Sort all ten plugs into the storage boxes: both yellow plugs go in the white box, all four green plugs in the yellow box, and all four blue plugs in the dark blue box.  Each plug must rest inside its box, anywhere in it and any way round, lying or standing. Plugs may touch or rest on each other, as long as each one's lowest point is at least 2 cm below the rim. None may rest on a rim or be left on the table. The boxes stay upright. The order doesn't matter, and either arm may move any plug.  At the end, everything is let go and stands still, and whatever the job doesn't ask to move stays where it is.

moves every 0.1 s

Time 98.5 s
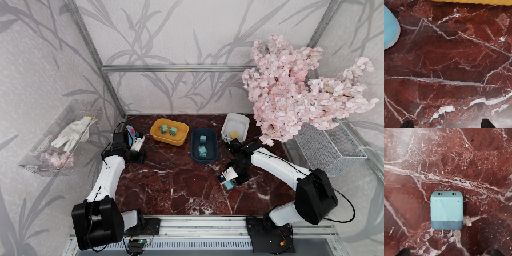C551 R557702331488599493454501589069 L437691357512586550597499477056

hold
hold
R493510502498498511500
R487520503496495522500
R487528503496498520500
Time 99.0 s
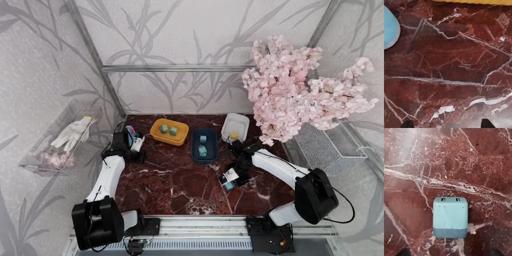C551 R558705330483598490453501589069 L437691357512586550597499477056

R486530506498500515500
R484531507500501508500
R486532506501502503500
R490525501500502501500
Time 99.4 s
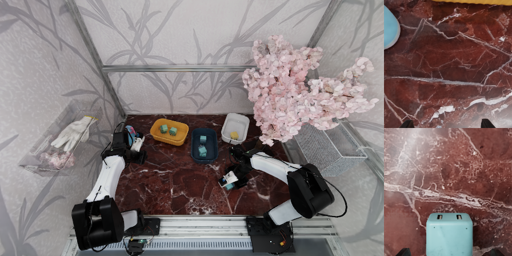C551 R557715330475596488454500589069 L437691357512586550597499477056

R493519497498500500500
R496511499
R496508500
R496506500
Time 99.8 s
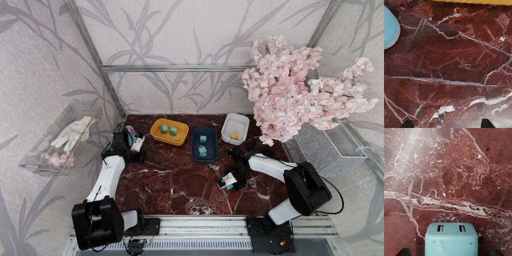C551 R556717329475596487454500589069 L437691357512586550597499477056

R497506500
R497506500
R497505500
R497504500
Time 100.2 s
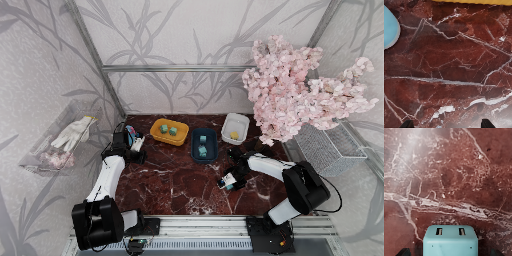C551 R556718329476596487454501589069 L437691357512586550597499477056

R498502500
hold
hold
hold
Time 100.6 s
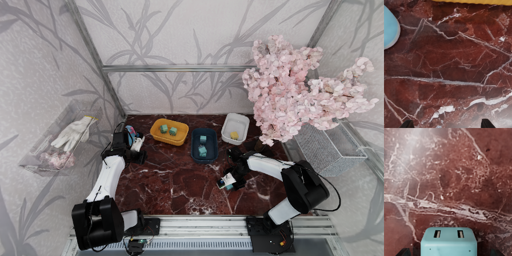C551 R555719329476596487454501589069 L437691357512586550597499477056

hold
R499500499500500501460
R499500499500501501460
R500500499500501501478
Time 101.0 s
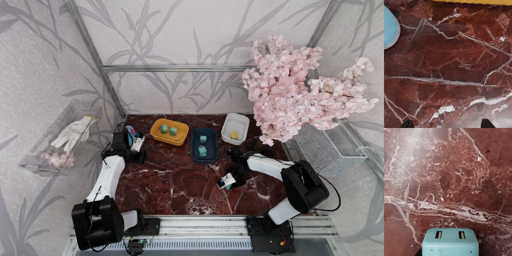C551 R555719329475596486455501589041 L437691357512586550597499477056

R500500500500500500488
R500500500500500500488
R500500500500500500488
R498477497495500510490
R495454495490501520490
R487433501485509537490
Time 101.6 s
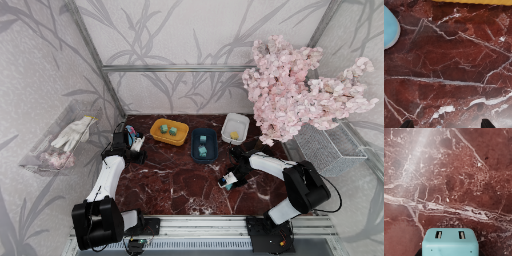C551 R555714328465592481458503591041 L437691357512586550597499477056

R478420509485516549490
R472426521488526542490
R468434531490534531490
R466448551496541515490
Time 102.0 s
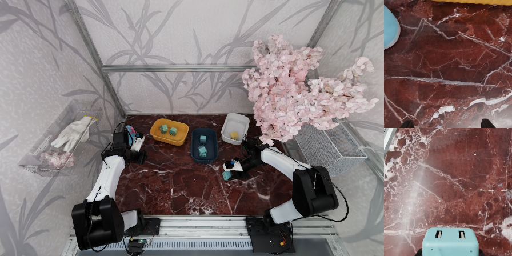C551 R550697335432572487485503599041 L437691357512586550597499477056

R468459569501548504490
R467471580503553499490
R469479588504559497490
R473485591503565495490
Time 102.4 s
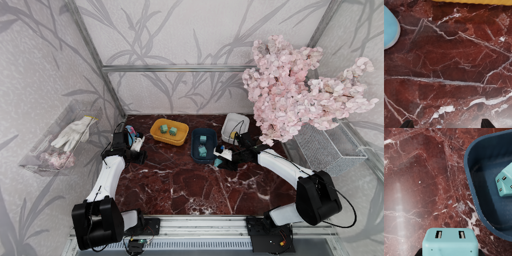C551 R539693350435575515528505596041 L437691357512586550597499477056

R477489594503569494490
R482496591500569490490
R489501584498567488490
R497500580496561488490
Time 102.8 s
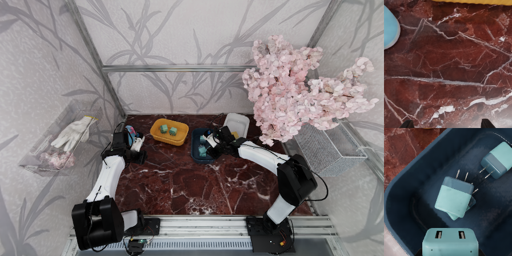C551 R529697372462584540576504565041 L437691357512586550597499477056

R505501575494555488490
R511506571494548489490
R512511567494541491490
R505520555498525495490
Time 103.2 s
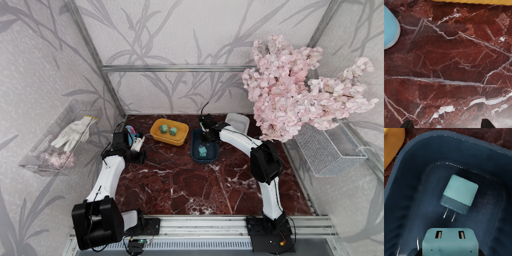C551 R525701394485589543596502529041 L437691357512586550597499477056

R497525548502511499490
R500522529503504499490
R500514519505501499490
R500499515507500500490
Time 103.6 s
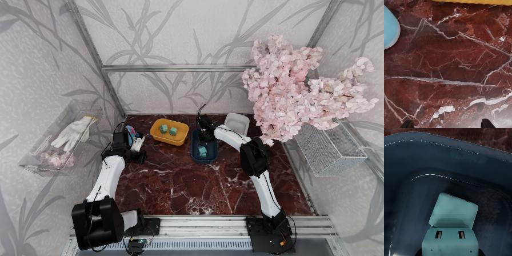C551 R525711398490592539597501524041 L437691357512586550597499477056

R499491516508500500490
R501492514507500500490
R502492513506501499490
R502492512506501499490
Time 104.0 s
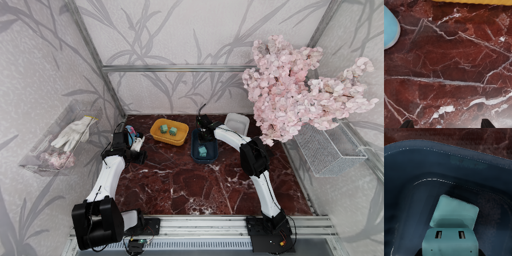C551 R525711399489591540597501524041 L437691357512586550597499477056

R502492512506501499490
R502492512505501499490
R502493510505501499490
R502494508504501499490
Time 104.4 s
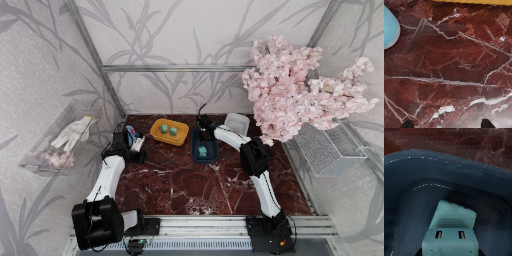C551 R525710401489590543597500524041 L437691357512586550597499477056

R502494507
R501496504
R500496502
R499497501
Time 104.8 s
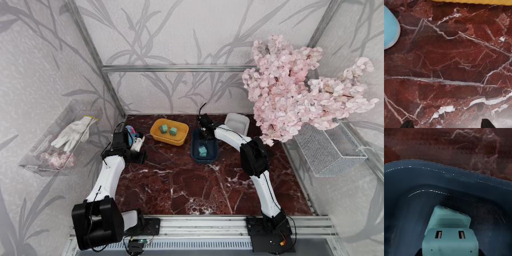C551 R525710402490589545597499523041 L437691357512586550597499477056

R499498500
R499498500
hold
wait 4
R499500499499500500514
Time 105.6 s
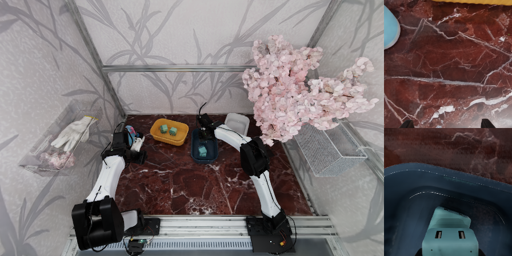C551 R525709403490588545597499523042 L437691357512586550597499477056

R499500499499500500511
R500500499499500500508
R501504497
R501506496
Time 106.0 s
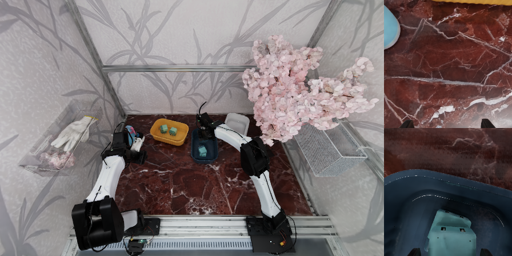C551 R525708403489588546597499523052 L437691357512586550597499477056

R501505496
R504487487497500499500
R507470477496500498500
R511456460500501500500
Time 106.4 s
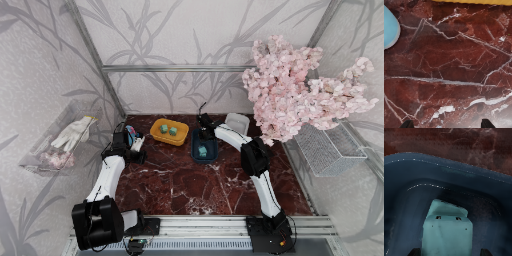C551 R527708400492590542597498523052 L437691357512586550597499477056

R515441449505502504500
R517449440506501504500
R516463444505500503500
R509482467504500502500
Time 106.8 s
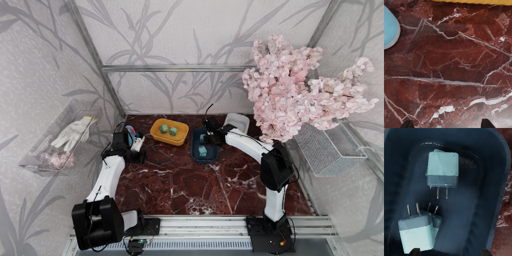C551 R533694381490590543597499524052 L437691357512586550597499477056

R505496485
hold
R499498501
R499497501
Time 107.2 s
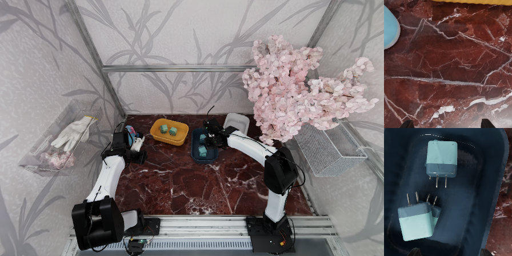C551 R534694379490589544597499524052 L437691357512586550597499477056

R500498500
R500498499
R500497499
R499494500
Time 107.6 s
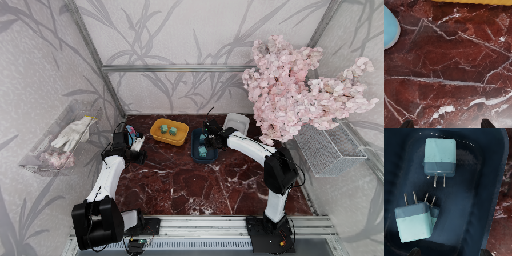C551 R534695379491589544597499523052 L437691357512586550597499477056

R499493501
R499495501
R500497500
hold
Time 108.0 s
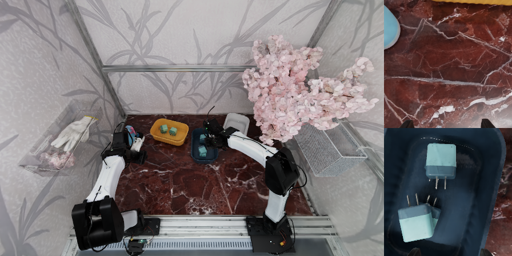C551 R534693379490588545597499523052 L437691357512586550597499477056

hold
hold
hold
hold
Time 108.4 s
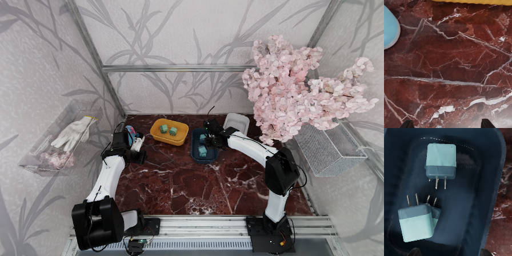C551 R534693379490588545597499523052 L437691357512586550597499477056

hold
hold
hold
hold
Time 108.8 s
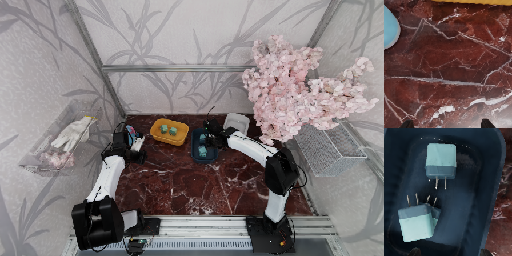C551 R534693379490588545597499523052 L437691357512586550597499477056

hold
hold
hold
hold
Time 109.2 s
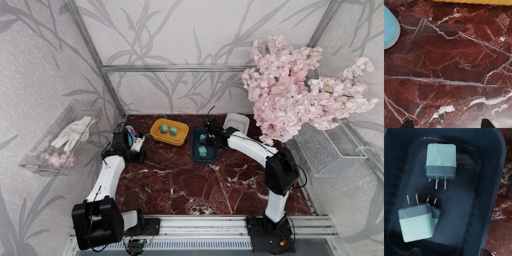C551 R534693379490588546597499523052 L437691357512586550597499477056

done
